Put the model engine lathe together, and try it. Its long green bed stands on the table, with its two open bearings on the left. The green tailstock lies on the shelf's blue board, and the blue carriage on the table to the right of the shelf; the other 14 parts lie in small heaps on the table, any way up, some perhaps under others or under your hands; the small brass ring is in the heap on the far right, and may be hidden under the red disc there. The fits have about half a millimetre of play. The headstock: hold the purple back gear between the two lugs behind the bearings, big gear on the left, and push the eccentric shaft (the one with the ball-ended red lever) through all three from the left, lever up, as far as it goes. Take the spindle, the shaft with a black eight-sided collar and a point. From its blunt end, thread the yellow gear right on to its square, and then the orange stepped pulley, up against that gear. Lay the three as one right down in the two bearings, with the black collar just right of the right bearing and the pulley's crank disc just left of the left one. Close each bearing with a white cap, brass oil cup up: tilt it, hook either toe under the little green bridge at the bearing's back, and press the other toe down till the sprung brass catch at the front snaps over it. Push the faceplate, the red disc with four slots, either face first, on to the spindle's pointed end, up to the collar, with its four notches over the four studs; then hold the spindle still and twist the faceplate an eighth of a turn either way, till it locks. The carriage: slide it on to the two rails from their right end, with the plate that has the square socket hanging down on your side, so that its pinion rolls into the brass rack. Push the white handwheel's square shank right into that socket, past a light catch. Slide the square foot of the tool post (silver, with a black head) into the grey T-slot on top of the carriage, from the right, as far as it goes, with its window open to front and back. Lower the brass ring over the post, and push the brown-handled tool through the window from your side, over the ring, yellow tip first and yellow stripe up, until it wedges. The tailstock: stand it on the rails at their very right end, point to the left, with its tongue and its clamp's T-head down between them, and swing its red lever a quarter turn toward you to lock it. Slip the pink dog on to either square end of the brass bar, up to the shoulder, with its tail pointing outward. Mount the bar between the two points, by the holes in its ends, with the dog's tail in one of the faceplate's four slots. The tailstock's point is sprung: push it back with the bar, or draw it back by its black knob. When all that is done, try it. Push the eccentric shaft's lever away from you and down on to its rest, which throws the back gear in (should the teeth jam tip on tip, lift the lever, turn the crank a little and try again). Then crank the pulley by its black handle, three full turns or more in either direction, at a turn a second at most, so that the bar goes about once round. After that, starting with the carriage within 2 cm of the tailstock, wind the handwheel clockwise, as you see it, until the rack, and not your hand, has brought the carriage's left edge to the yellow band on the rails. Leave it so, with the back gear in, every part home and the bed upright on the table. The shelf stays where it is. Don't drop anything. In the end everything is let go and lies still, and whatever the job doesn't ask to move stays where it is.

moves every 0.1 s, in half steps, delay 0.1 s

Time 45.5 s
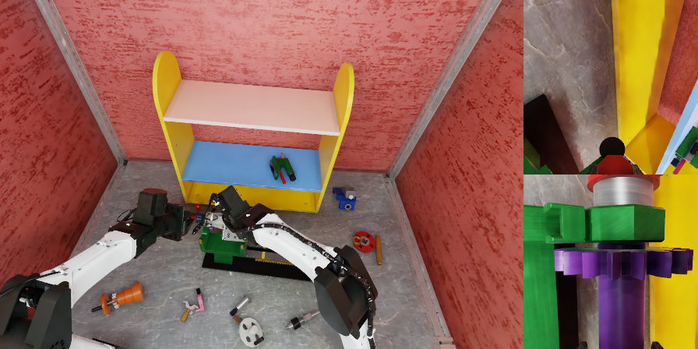C549 R482688365475582552509448585039 L451687369540566563508429569020

R480472487 L511508502
R473460487 L512508503
R473458490501500506500 L513508501
R475460491 L515508503
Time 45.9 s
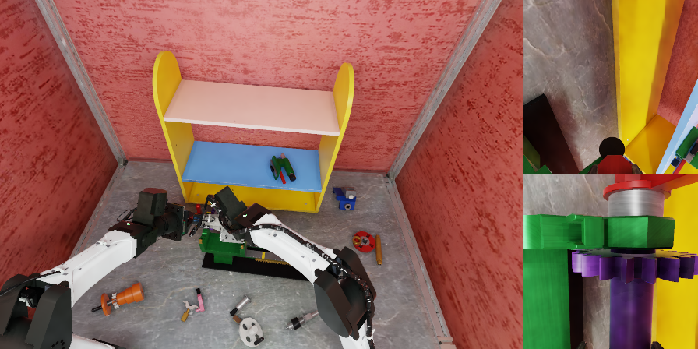C549 R480686363476582551508449586039 L451687369540566563509429570020

R478464493 L516508501
R482472495 L516508501
R485478497 L518504497498500499490
R488480500 L522502495499496502490
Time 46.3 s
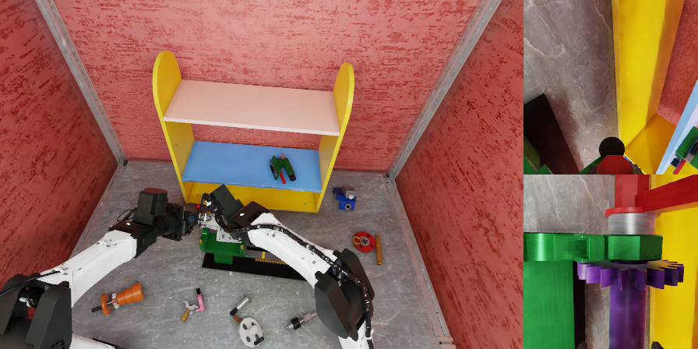C549 R479684361476583551507449586039 L451687369540567563508429570020

R489480502504502505500 L520502494
R488478504504502505500 L524504496501500498490
R486478503503502507500 L528504497499504494490
R486480503503500507500 L528504497500506493490
